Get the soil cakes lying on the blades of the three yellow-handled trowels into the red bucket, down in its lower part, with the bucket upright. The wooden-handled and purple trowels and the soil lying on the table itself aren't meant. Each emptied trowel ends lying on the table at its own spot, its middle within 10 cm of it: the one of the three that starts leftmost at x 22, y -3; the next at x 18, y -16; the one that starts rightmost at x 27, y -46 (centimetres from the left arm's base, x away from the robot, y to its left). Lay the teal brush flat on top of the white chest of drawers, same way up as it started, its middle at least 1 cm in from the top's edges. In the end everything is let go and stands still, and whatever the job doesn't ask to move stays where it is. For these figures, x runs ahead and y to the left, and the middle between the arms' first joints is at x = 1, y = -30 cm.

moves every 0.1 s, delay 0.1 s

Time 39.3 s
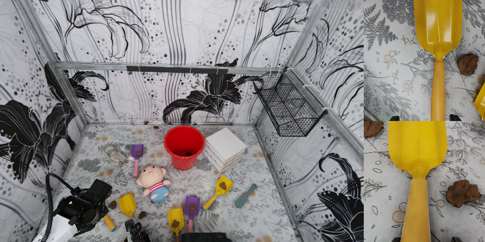C546 R458718297474561575593494537041 L419695303475594523569500573040

R528434504481521513500
R546448512480525511500
R562466520479527507500
R575482523480527502500
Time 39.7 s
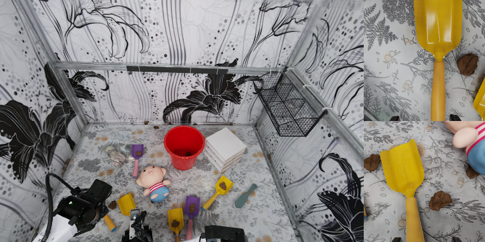C546 R465699300479568570598512518041 L419695303475594523569500573040

R582492521480526499500
R584495517480526497505
R583494514481526498505
R581491512481526499500
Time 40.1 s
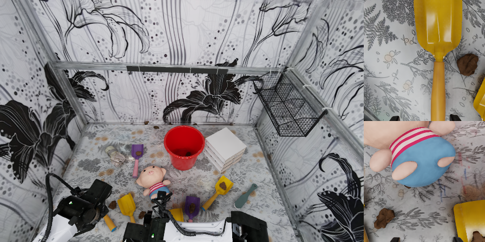C546 R488696310497579561599512489046 L419695303475594523569500573040

R581490510481526499500
R579489509481526500500
R579489507481526500500
R578491505481526500505
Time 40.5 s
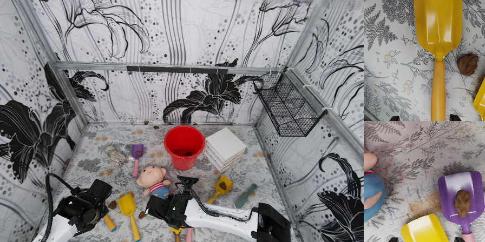C546 R510692319512587548592509461046 L419695303475594523569500573040

R576491503482525500505
R568493500484523500500
R560494498486520500500
R544496495489514501500
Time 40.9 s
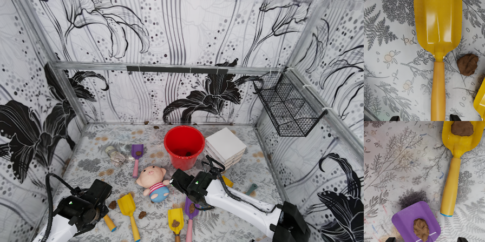C546 R531689326522592532577504436051 L419695303475594523569500573040

R532496494492510501500
R518497490494505501500
R511497489495502501500
R508497488496500501500
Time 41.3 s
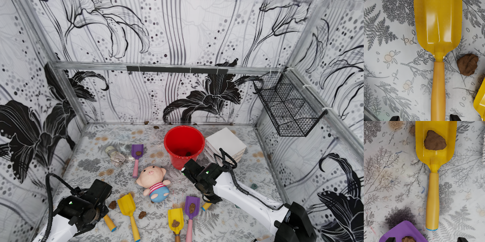C546 R537689327525593527571502430051 L419695303475594523569500573040

R507497489496500501500
R507497488496500501500
R507498489496501501500
R506498490497501501500
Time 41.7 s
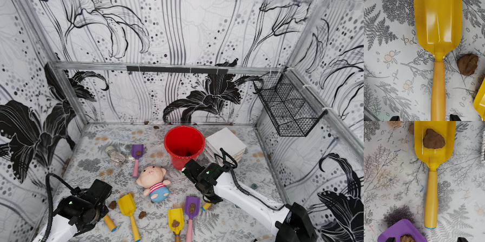C546 R538688326524594526572501430051 L419695303475594523569500573040

R504500493
R502501496
R501501499
hold
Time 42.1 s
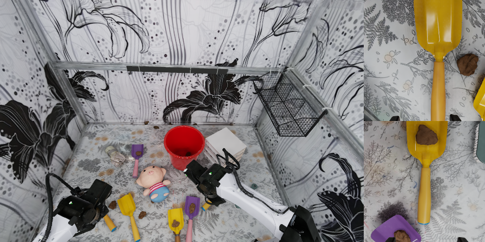C546 R539688324524594524571500430051 L419695303475594523569500573040

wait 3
R494509506501499503500
R489518511502498507500
R488539515502498510500
R488554519502498511500
